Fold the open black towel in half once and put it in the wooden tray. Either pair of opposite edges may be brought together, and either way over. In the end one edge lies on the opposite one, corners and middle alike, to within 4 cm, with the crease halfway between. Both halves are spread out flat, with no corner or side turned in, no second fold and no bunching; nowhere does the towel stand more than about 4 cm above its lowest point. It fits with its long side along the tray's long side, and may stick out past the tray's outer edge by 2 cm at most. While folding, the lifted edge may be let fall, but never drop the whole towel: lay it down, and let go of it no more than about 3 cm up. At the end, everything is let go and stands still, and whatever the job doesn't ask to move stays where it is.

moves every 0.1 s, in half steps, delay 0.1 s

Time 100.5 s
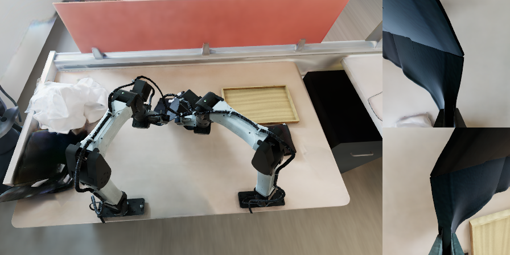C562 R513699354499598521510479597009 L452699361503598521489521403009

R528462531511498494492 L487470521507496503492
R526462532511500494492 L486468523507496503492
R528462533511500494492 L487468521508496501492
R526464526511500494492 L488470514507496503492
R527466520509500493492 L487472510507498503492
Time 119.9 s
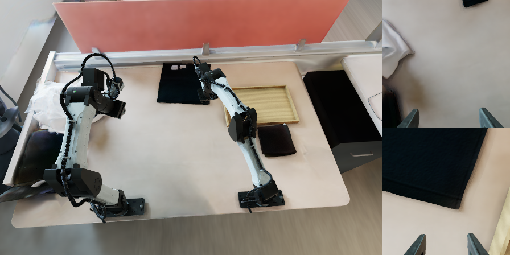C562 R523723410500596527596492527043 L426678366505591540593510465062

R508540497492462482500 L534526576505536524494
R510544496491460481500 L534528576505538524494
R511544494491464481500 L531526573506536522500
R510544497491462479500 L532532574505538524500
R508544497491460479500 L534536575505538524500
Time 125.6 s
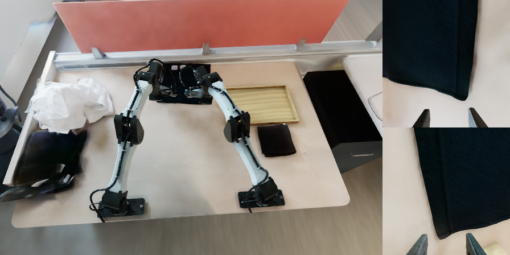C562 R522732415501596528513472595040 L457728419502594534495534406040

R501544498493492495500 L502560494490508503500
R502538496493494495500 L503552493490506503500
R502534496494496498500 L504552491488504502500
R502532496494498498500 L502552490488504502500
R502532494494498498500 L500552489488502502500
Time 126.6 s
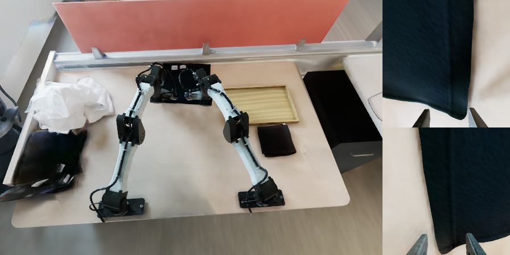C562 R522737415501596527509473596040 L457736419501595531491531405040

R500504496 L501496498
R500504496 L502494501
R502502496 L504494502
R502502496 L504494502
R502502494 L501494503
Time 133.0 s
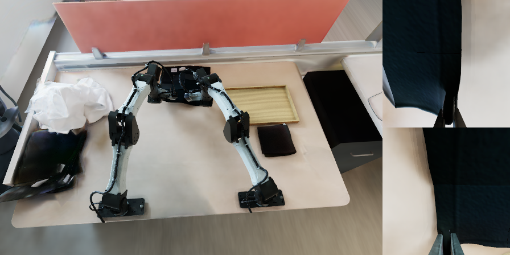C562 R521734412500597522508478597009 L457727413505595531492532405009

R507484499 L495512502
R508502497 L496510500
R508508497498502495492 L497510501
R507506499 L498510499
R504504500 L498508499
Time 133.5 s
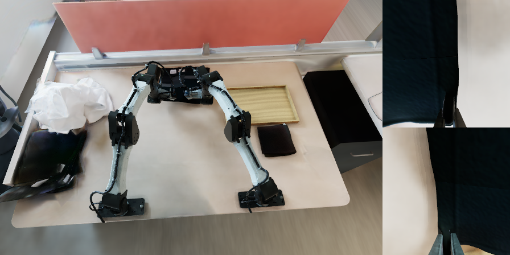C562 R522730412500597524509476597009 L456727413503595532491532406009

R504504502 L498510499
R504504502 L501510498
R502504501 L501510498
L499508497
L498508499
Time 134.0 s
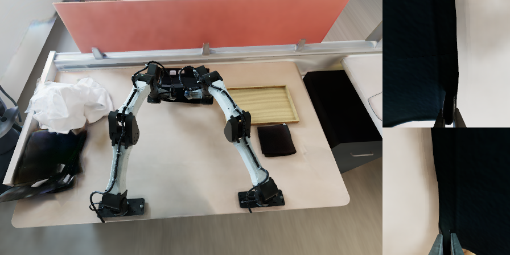C562 R522730412501597525509475597009 L456727413503595532491532406009

L499508497
L501508498
L501504498
hold
hold
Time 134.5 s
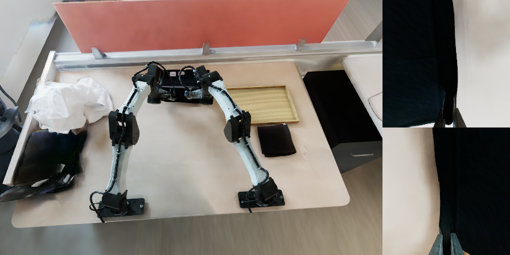C562 R522730412501597525509475597009 L456728413503595531491531405009

hold
hold
hold
hold
R497490486499500497492 L497498490496498500492
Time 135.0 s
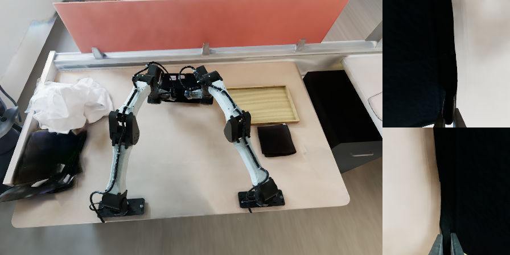C562 R522730412501597525509475596009 L456728413503595531491531405009

R499492482504500500492 L499498491
R500480468509500499492 L497494486494500500492
R496456457514500503492 L492486462491500501492
R484430472523498507492 L485468453
R481442457517498507492 L478454433501494498492
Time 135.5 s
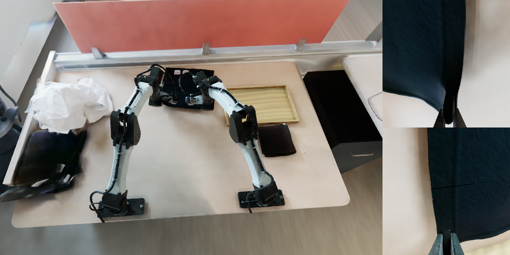C562 R523730402504598521509479597009 L457733408502597523488523404009

R485456442508500506492 L482416432510494496492
R491464449507502505492 L488396450518496494492
R494466450507504505492 L494402452518498494492
R496468440503504503492 L495424444513498495492
R495472433 L494442435506496496492
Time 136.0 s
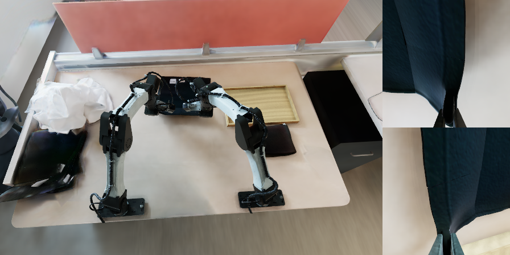C562 R520725388502598522508478597009 L454729392501598519488519402009

R496474425497502503492 L492444430506496496492
R495476422497502503492 L493440428506496496492
R496478425497502503492 L495440429506496496492
R496478420492502503492 L495438429504496495492
R495478418491502505492 L492442423502496494492
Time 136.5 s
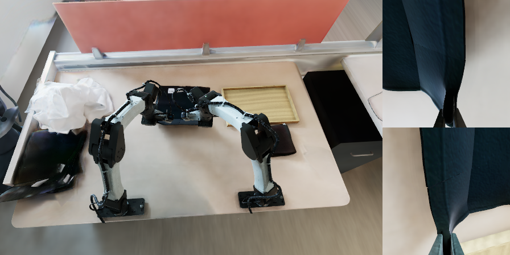C562 R518721372502598520508480598009 L452726375500599514488514402009

R496478416490502504492 L491446423500494496492
R499478409486502503492 L491446416497496497492
R496476403484500502492 L491446410494496498492
R500478400480500501492 L491448406493496497492
R502480401478500500492 L492450408493496497492
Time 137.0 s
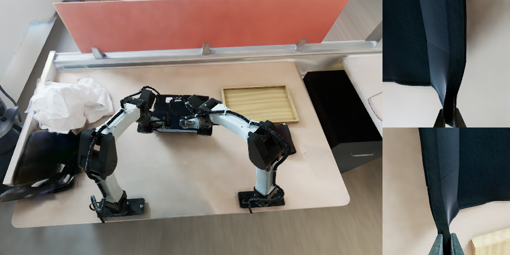C562 R517717359500598518509482598009 L450721362500599512489512401009

R504482411480500501492 L493454417493496497492
R507486421480500501492 L493460428494496498492
R507488429483500499492 L496464436494496498492
R508490438483500499492 L497466445494496498492
R508492443483498499492 L496468451497496497492
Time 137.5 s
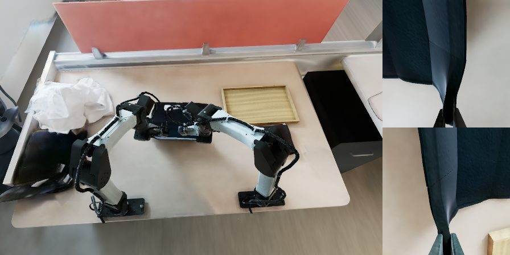C562 R515714348500599514510486598009 L449717351499600508489508401009

R509492447483498499492 L497468455
R508492449486498498492 L497468455497496497492
R510492450486498498492 L498468458
R510492450486496498492 L498470458
R509492452486496498492 L498470458
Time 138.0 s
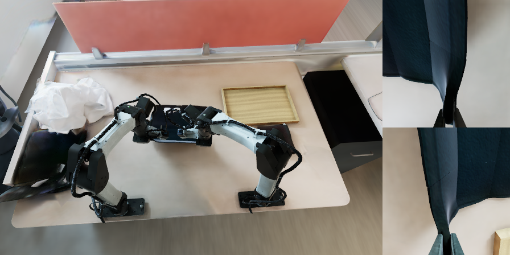C562 R515713344499599513511487599009 L449716347499600507489507401009

R509494458486496498492 L497472464
R509496463486498498492 L498474469
R510498465486498498492 L498476473
R511496468486496498492 L498476473
R511496468486496498492 L500476474
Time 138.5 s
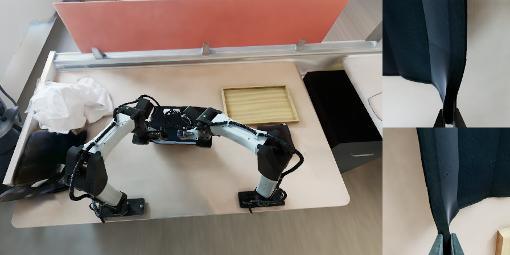C562 R515713343499599513511488599009 L449715345499600507490507401009

R511496468488496497492 L500476474
R511496472490496498492 L500478478
R510498480493496497492 L499488487
R507502488494498498492 L499498491
R506504496 L499502497
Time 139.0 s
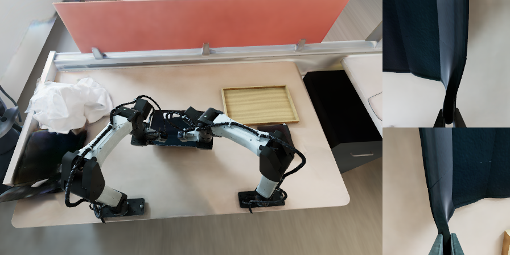C562 R515712339498600508511493599009 L449712342501600507491507401009

R505504498
R504504500
R504504500
hold
hold
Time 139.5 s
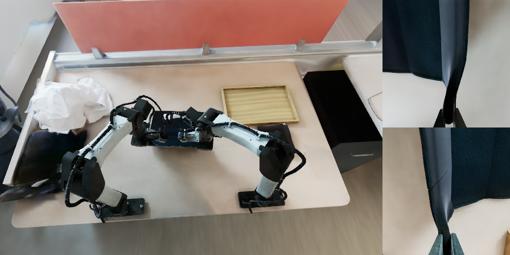C562 R516712338499600506510494599009 L449712342501600506491506401009

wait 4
R502478501505500498492 L497480507504500502492
R502454501512500498492 L497460512511500500492
R503424514519500497492 L499430523517500501492
R504396532528502496492 L500402537526500500492
R505396556531502498492 L501398556530500500492
R507410568530502500492 L501410565529500499492
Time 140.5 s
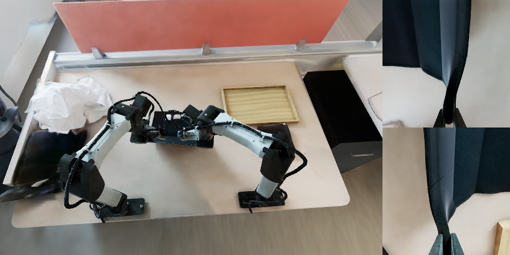C562 R516704339501599512508488599009 L450705345502599512491512401009

R507438568524502499492 L502440564522500498492
R505458567519502501492 L501464561515500500492
R500476563514502502492 L499484556508502501492
R497488555511500500492 L498490553507502503492
R495494550509500499492 L496488548508500501492
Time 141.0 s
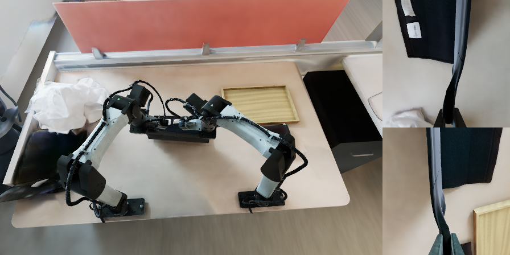C562 R518694347501598522509478597009 L451696353503598522491522403009

R494494547509502499492 L495486543508500501492
R491492548511502500492 L493486545508500501492
R493492549511502500492 L493488545508500501492
R493492549511502500492 L493490545508500501492
R493494545509502499492 L495490539508500501492
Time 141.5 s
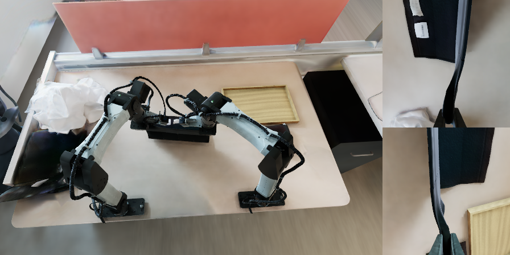C562 R518693351501597523508477597009 L452695357503597523491523403009

R493496538509502499492 L495492534508500501492
R491498533508502501492 L493492532508500501492
R492498531508502501492 L492492529508500501492
R492498531508502501492 L492492529508500501492
R492498531508504501492 L492492529508500501492
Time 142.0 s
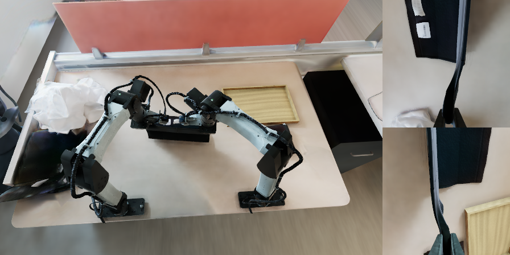C562 R518693352501597524507476597009 L452694358503597523491523403009

R493498527508504501492 L495492528506500500492
R495498522506502500492 L495496522506500500492
R496496516506502502492 L497498514
R497498512 L497498507
R497498507 L498498506
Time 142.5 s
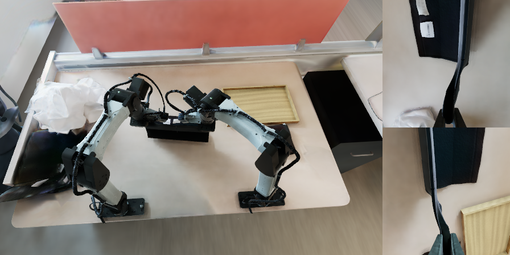C562 R517693355502597526508474596009 L451694360503597524490524404009

R497500503 L498498504
hold
hold
hold
hold
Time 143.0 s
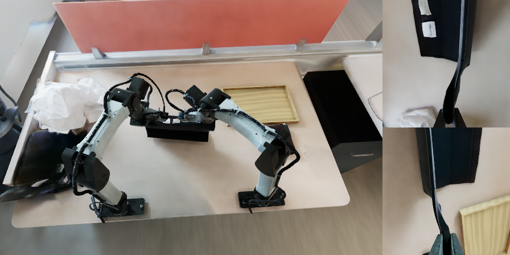C562 R517692356501596527509473596009 L451694361503597526490526404009

hold
R501502529504500500492 L503502529504498500492
R506504559509500499492 L505502561509498499492
R506504574513500499492 L508504577512498498492
R507514583513498499492 L510516586513500499492
R505522582513496499492 L509526584513502499492
R506526580513496499492 L507530583511502500492
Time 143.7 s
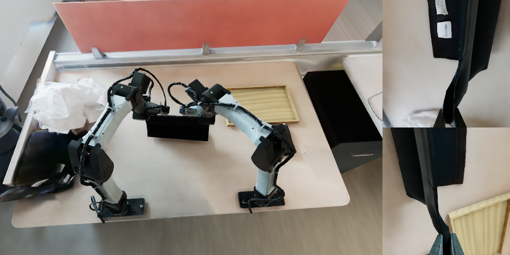C562 R518695366502595531510469595009 L452696371503595530491530405009

R505534582513498499492 L508538585512502498492
R505540582513498499492 L508544585512500498492
R503540577512498498492 L507544578512500498492
R505548573512498498492 L508550577511500500492
R505554571512498498492 L508554575512502498492
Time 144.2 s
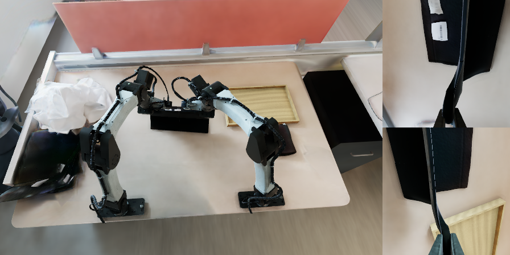C562 R520704380502594535509465593009 L453705385503594534491534406009

R505556567511498500492 L507554572512502498492
R505568561509498499492 L507562568512502498492
R505578556509498499492 L507570563509502499492
R505580552507500499492 L506572559507500499492
R504574543507500499492 L504570547
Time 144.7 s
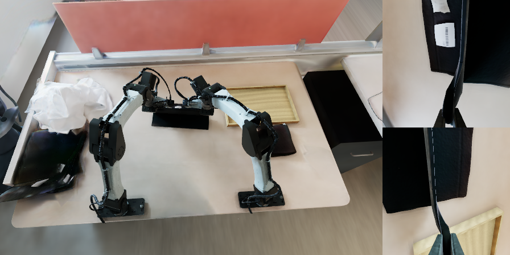C562 R520715391502592538508462592009 L454717396504592538491538408009

R505566535 L504562538
R504570523 L504570523
R501576513 L502576512493502501492
R502576501492498499492 L502576501490502503492
R499580491487498499492 L502582496488502504492
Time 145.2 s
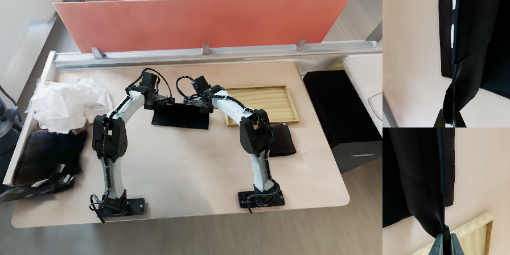C562 R521719399503588547510453588009 L455720403505589546493546411009

R498578480483496499492 L501588492485502505492
R497580475481494499492 L500592489483502504492
R498580473481494499492 L501596487483502504492
R497580471481494499492 L499598487483502504492
R496580468479494498492 L500602485481502505492
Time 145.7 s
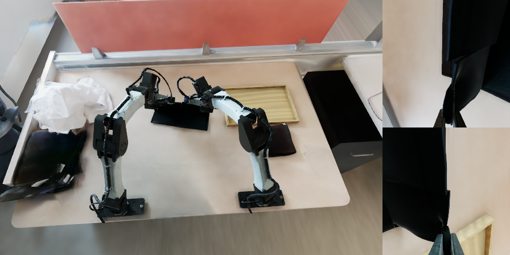C562 R522722402503587549511451586009 L455720405505588548493548413009

R497580466479492498492 L499606482481502505492
R495576464479492498492 L499606482481502505492
R496572462477492497492 L499604480481502505492
R494570461477492497492 L498604480479502504492
R495568459477492497492 L498606480479502504492
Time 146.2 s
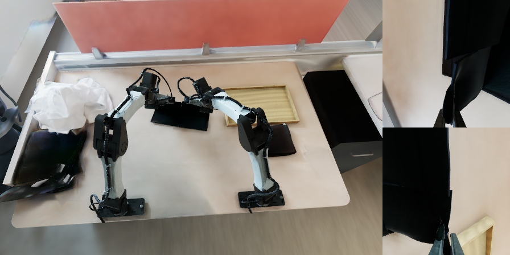C562 R522723403503586550512450586009 L455720406506587548493549413009

R495568459477492497492 L498604478479502504492
R497564460478492495492 L498604478479502504492
R500556459478492495492 L498604478479502504492
R502548458478494495492 L497604475478502506492
R502542458478492495492 L497604475476502505492
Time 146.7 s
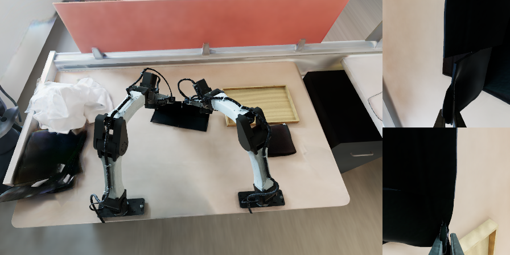C562 R522726404503586551513449585009 L455720407506587549493549413009

R500540457476492495492 L497604475476502505492
R501540455476492495492 L497604475476502505492
R500540457476492495492 L497604475476500505492
R500540457478492495492 L498604473476500505492
R501540455476492495492 L496604472476500505492
R500540457476492495492 L496604472476500505492
R500540457478492495492 L496604472476500505492
R502536458478492495492 L496604472476500505492
R502536458478492495492 L496604472476500505492
R502536458478492495492 L497604471476500505492
R502536458478492495492 L497604471476500505492
R502536458478492495492 L497604471476500505492
R502536458478492495492 L497604471476500505492
R502536458478492495492 L497604471476500505492
R502534458478492495492 L495604470474500505492
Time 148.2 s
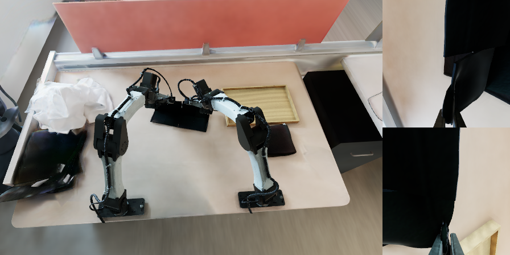C562 R522727404503586551513450585009 L455721407506586550492550414009

R502536458478492495492 L495604470474500505492
R504526465483494493492 L497590471477500504492
R509496489496500494492 L501534483489500500492
R511474509506502496492 L504490500
R512470513508502497492 L505480504
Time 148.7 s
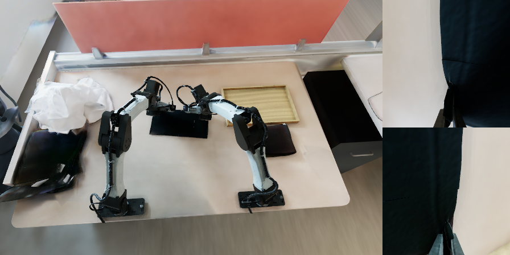C562 R520736396501592538508462592009 L454736402503592538490538408009

R511470515510502497492 L504480506
R510470517510502497492 L501480507
R508472516510502497492 L501480507
R508472516510502497492 L501480507
R507472516509502499492 L501480507
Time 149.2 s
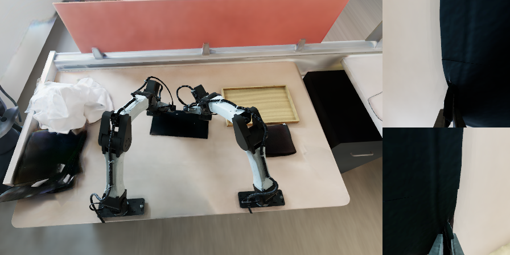C562 R520736396501593538508462592009 L455736402504593537491538408009

R507472516509502499492 L501480509
R505474515509502499492 L501480509
R503476514506502500492 L499482508
R502484512 L498486506
R501490507 L497490503
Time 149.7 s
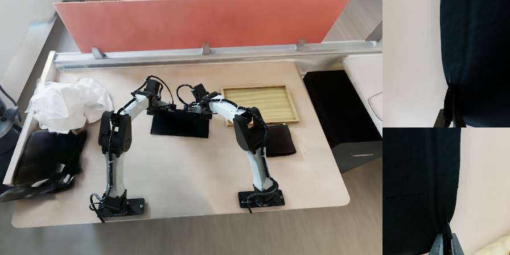C562 R521733397503592540507460591009 L455735403504592538491539408009

R500496506 L497490501
R500496504 L497494501
R498498504 L496498500
hold
hold
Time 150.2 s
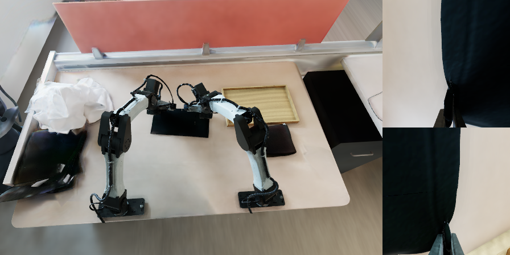C562 R521732397503591540507460591009 L455734403505592539491540409009

hold
R498500504502502501516 L496502498502500501516
R498500504502502501516 L496502498502500501516
R498500504501500503513 L498504499500500500513
R476498505504498510500 L515508495
R461498501505496513500 L530512491496508494500
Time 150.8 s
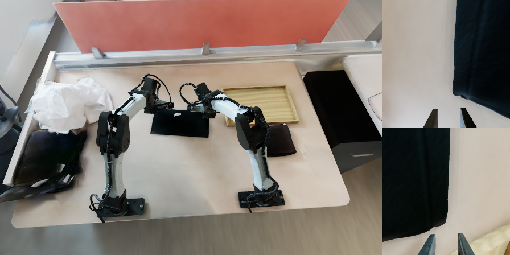C562 R527733397509592539508461592023 L451733404500591541493541409023

R462498502504496512500 L530512491496508494500
R464476503505502515500 L523486492498506495500
R469454502502510516500 L523462492498506495500
R473452502502524520500 L514436482498492488500
R480454501502536522500 L504410474499478480500
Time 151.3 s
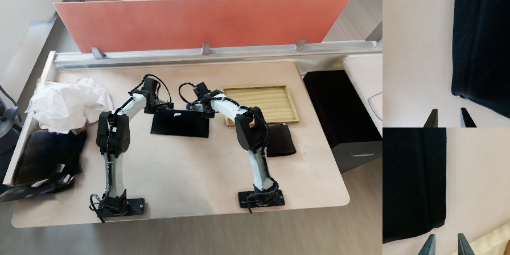C562 R525731398507591540510459591023 L451732403500592540492540409023

R487474490497532518500 L502414479501476481500
R492486484493536517500 L493418469501468477508
R492490484492540519500 L483434456497462475508
R491492485493534517500 L485458457494466478500
R491496485493536517506 L474460448492462477500
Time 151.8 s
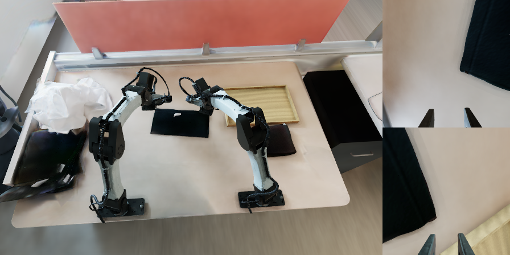C562 R524725399507591540532460586023 L450716400502589545508545411031

R492500482491540518506 L464460444493458475500
R492502482491534516500 L469474448492464477500
R491506481491536518500 L467464448493460475508
R491510479491540518500 L468458446494458474508
R491508481491534516500 L473472450492464477500
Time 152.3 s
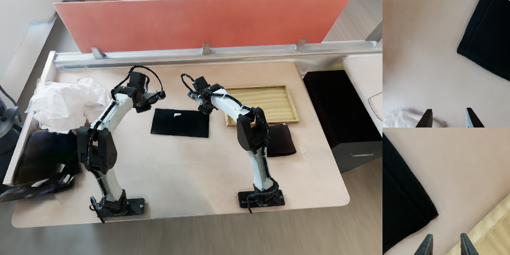C562 R524724398508592539553463577029 L445706392501589546531544415036

R492508484491538516505 L468468446493462475500
R491508481491540518505 L465466443494458474500
R490510483491534516500 L471478449492464477500
R492514482489536515500 L468470446493462475508
R493514480489540517500 L468466441494460474508
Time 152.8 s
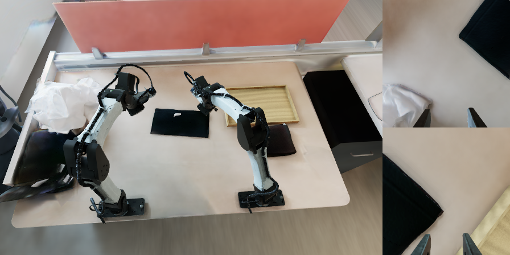C562 R525723396509593536571469564033 L438697384500588548552541425040

R492514482489534515500 L472478447492464477505
R494516482489538515500 L469472444493462475505
R495516481489542517500 L468470441492460473500
R496516483490536513500 L472482447490466477500
R496516483489538515506 L470476442492462477500
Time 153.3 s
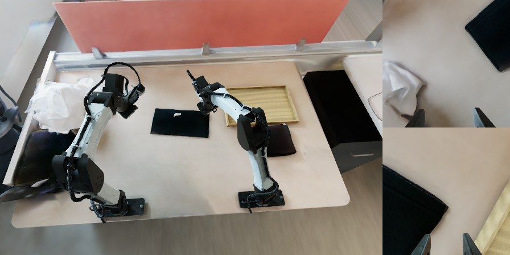C562 R525723395508594533585476547033 L431688375499587549571535439050

R498516484489542517506 L469472438491460475500
R498516484489536515500 L474482446492466477500
R500514485489538515500 L471476445493462475508
R501514483489542515500 L470470442494460474508
R502514484490536513500 L476478449493466475500
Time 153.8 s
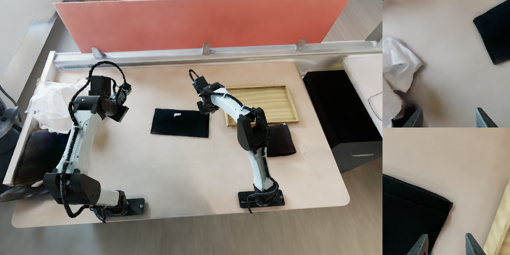C562 R524724393507595530594484529039 L425681366497587549585528455056

R502514484489540515505 L472468447495462474500
R503514482489544515505 L471458445496460472500
R505514483490538513500 L477460456499466476500
R506514481488538513500 L476454453501466477508
R508516480488538513500 L480460453499468476508
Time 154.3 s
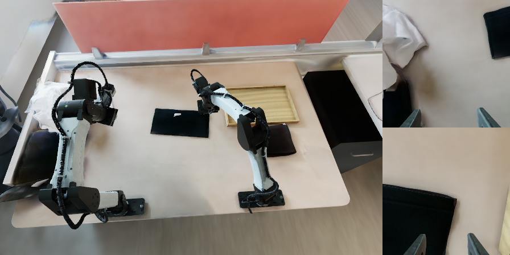C562 R523724392505596528599493509043 L417675357495588548595518475060

R511516479488536513500 L478460454499468476500
R513514479487528510500 L487470469499476480500
R512512481489520506500 L494476474499480482500
R512508487491514505500 L495480476499482482500
R512506487492510503500 L492478477498480484500
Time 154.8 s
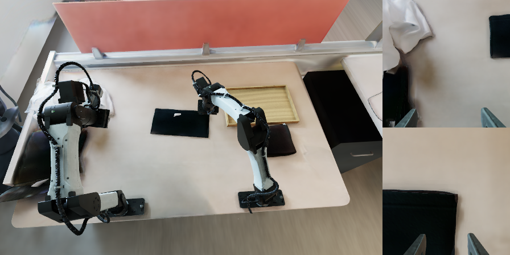C562 R523725391503597525600498494043 L413669350495588547599511490065

R512506487493508501500 L494476478500482485500
R512506487493506501500 L497476481502486486500
R512506487493504501500 L496480483502486486500
R508504490494502500500 L496480483501486487500
R505500493 L497480486501488487500
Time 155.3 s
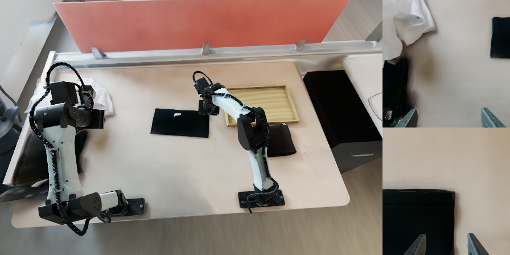C562 R524726390503597523600499491043 L410667347495588547600507498065

R500498496 L498482488501490487500
L501486492502492490500
L504488495502494490500
R497496503 L507490499501494492500
R497496503 L507490499501496492500
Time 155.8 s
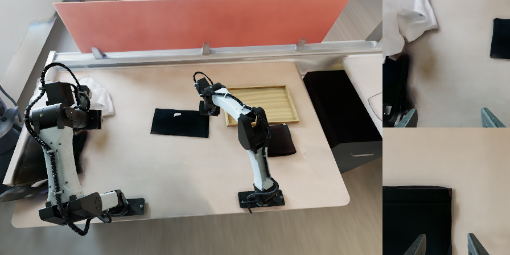C562 R525726389504598521600498491043 L409666345495588546600505502065

R497496503 L504490500501496492500
R497496503 L504492500500496494500
R497496503 L502498501500498496500
R497496503 L501504503
R498496504 L499504502
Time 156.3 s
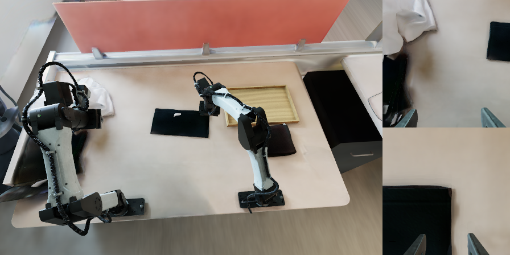C562 R525726389504598521600498491043 L410664345496588548600502504065

R498496504 L498504504
R498496504 L498504504
R498496504 L498504504
R498498504 L498504504
L498504504
hold
